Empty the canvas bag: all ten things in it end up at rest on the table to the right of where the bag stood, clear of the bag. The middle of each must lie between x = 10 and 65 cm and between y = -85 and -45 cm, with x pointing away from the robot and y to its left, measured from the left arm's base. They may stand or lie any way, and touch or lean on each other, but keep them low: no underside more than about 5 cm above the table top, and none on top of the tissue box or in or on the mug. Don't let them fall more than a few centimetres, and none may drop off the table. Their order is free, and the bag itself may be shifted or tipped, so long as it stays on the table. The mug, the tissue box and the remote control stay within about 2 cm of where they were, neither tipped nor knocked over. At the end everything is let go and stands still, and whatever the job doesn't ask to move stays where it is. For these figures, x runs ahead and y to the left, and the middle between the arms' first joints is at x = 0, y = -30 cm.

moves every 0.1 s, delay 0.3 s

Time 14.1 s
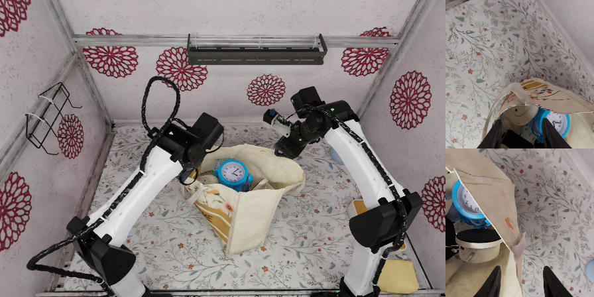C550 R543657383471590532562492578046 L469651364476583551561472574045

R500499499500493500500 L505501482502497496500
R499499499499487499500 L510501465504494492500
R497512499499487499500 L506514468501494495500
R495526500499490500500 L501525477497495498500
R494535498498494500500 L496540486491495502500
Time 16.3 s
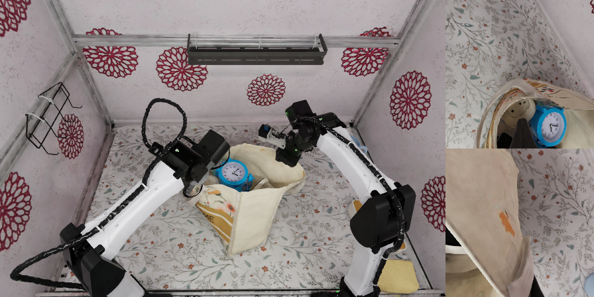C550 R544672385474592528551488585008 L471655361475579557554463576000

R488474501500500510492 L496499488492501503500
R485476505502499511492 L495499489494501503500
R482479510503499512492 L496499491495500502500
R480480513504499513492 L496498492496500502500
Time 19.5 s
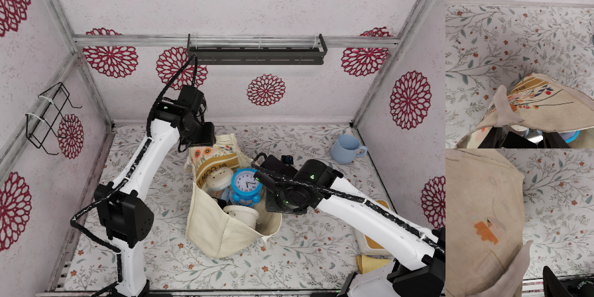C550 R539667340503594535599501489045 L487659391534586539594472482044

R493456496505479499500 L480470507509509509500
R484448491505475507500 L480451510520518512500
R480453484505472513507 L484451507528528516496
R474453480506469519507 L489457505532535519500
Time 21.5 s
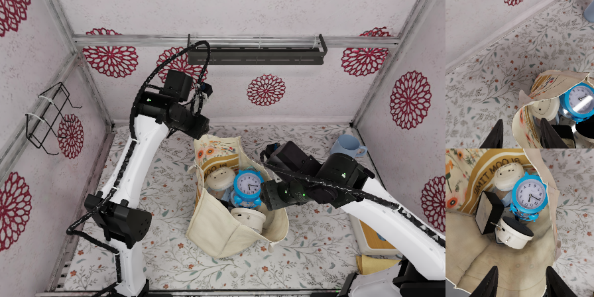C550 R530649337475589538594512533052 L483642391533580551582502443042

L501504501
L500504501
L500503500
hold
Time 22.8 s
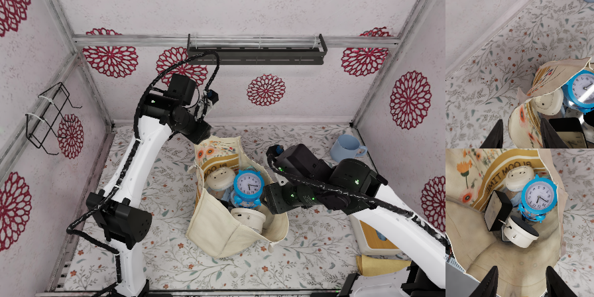C550 R529648334465586538589517543052 L484646388533582546572510431042

R495504500498498501500 L499490497505503500500
R496505500 L499490497504503500500
R497505500 L500490497504502500500
R497506500 L500489497504502499500
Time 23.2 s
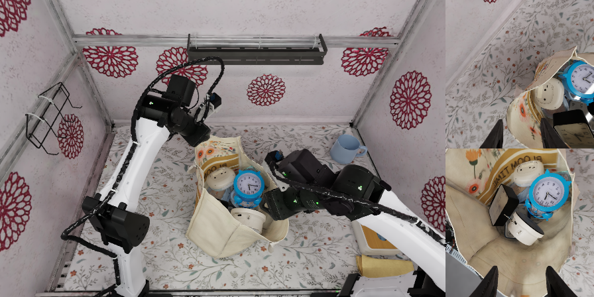C550 R528650332461585534585520548052 L484645386533582547566516426042

R498506500 L500490498503501499500
R499505500 L500494499
R499503500
R500502500 L500502501
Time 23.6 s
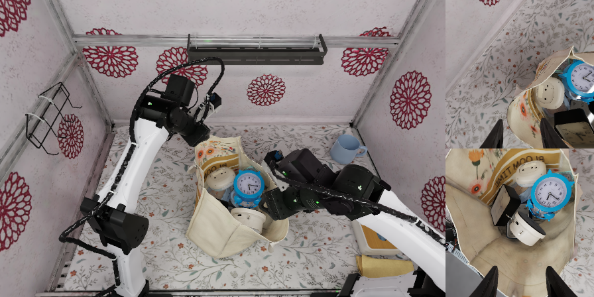C550 R528650332460585533585521549052 L483643386534581548564518425042

L500502501
L500502501
L500502501
L500502501
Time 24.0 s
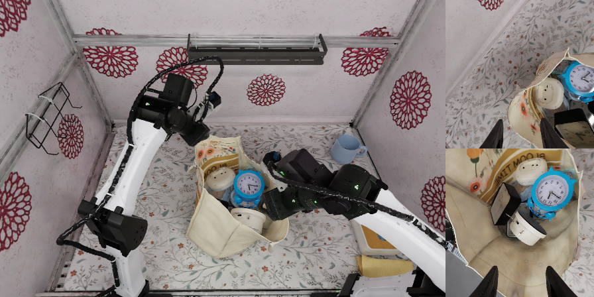C550 R527651332460586532585521549052 L483642385534580549564519425042

L500502501
L500502501
L500502501
L500502501
R497513498500483489490 L501502501
R493526497500466478490 L501502501
R489541501497455470483 L500502501
R488546504494452468488 L500502501
R493540504492454472512 L500502501
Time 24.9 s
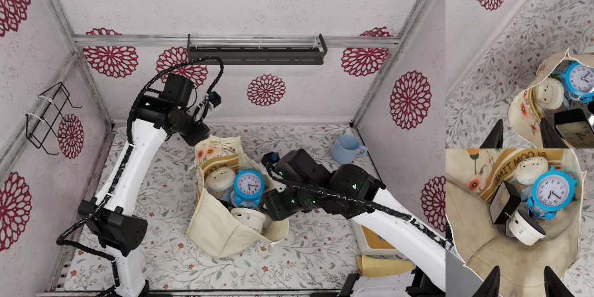C550 R527653332463588530582517554045 L483642385534580549564519425042

R497533504491457477517
R503521502491463483526
R505514500491468486517
R505509499492476490522
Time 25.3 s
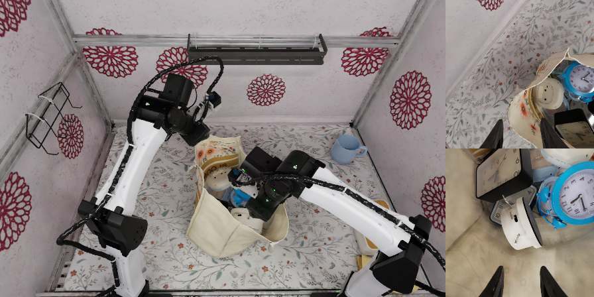C550 R521669336484598511555500584043 L483642385534580549564519425042

R503507498493482492514
R504503496494489495507
R505500495496494497500
R505497494496497498500
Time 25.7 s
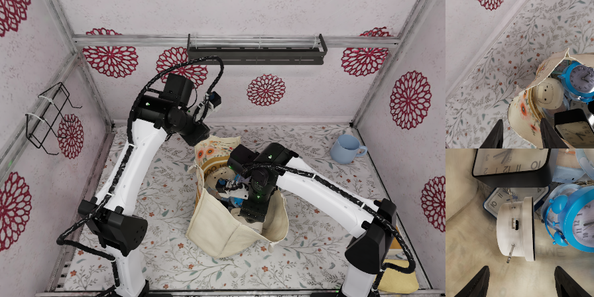C550 R519676339495600502529499596074 L483642385534580549564519425042

R505497494497498498500
R505497494497499498500
R504497494497499499500
R503497495497500499500
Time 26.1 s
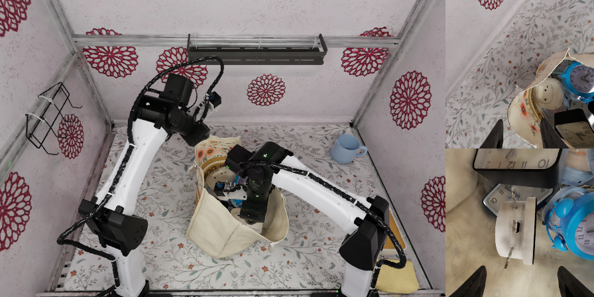C550 R519677339497600500522500597077 L484642385534580549564519425042

R502498497
R501499498
hold
hold
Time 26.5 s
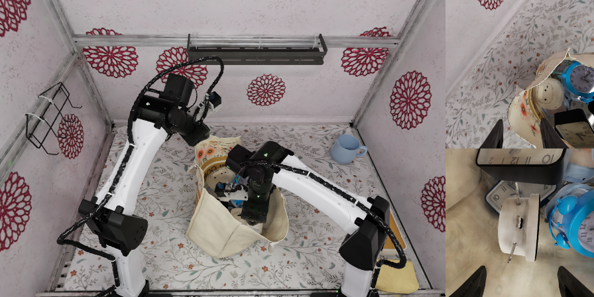C550 R520676338498600499522502598077 L484642385534580549564519425042

hold
hold
hold
hold
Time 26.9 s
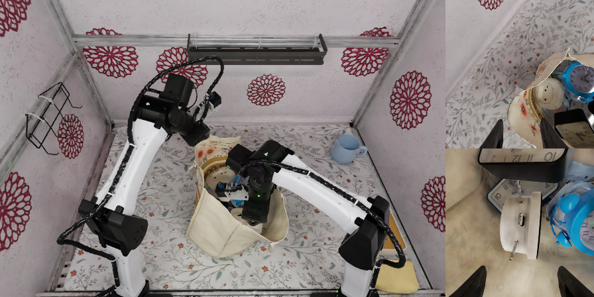C550 R521676338499600497522503598077 L484642385534580549564519425042

R491511505502500505500
R482522509504500509500
R486535506503500507500
R492536503503500505500
R496524500503500504500
R499512498502500503500
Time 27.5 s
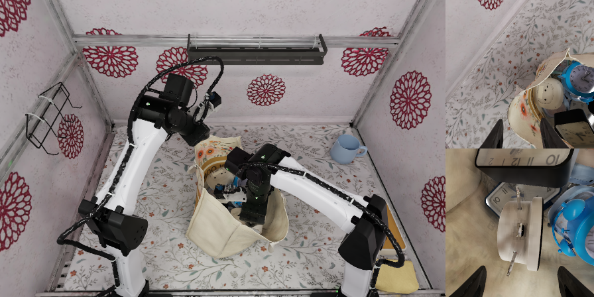C550 R519682338497600496522504598077 L484642385534580549564519425042

R498500498503500504500
R499495497502500503500
R500493496502500503460
R500492497502500503460
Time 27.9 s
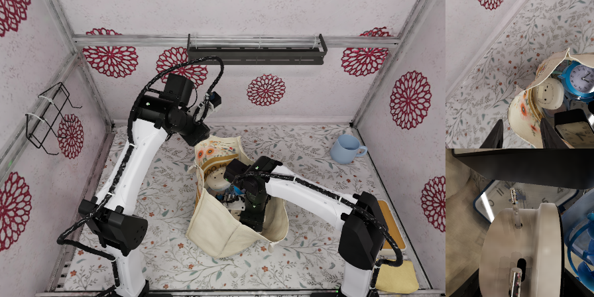C550 R520693338499600495522506597077 L484642385534580549564519425042

R500492497502500503479
R500493497502500502479
R500493497502500502479
R500493498502500502490
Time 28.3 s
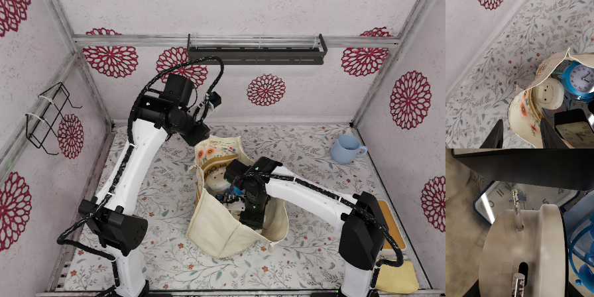C550 R519693338498600494522506597060 L484642385534580549564519425042

R500493500502500502490
R496494503502503503490
R492496506501505503490
R488494508501510504490
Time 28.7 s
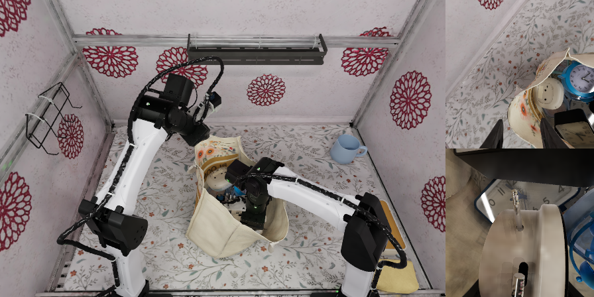C550 R520692337497600495522505597060 L484642385534580549564519425042

R485490510500513505490
R484486511500515505490
R486486509500515503490
R492494505498511501490
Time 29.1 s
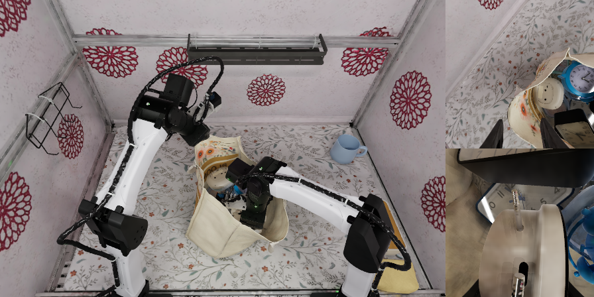C550 R519690338495600497526505596060 L484642385534580549564519425042

R496502502497507499490
R498506502497504498490
R497507502498502498490
R496506503
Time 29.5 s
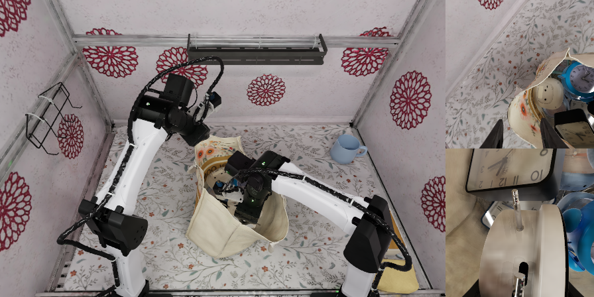C550 R516685340489599500537504593060 L484642385534580549564519425042

R496506504
R496505503
R497503502
hold
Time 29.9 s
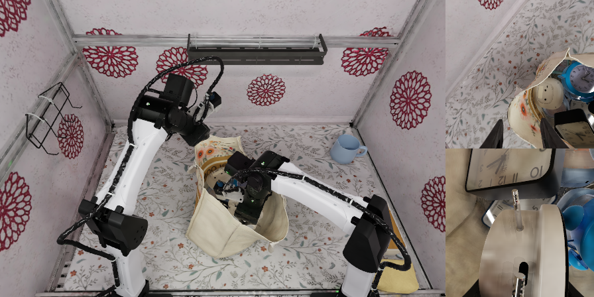C550 R516685339490599499539505592060 L484642385534580549564519425042

hold
hold
hold
hold
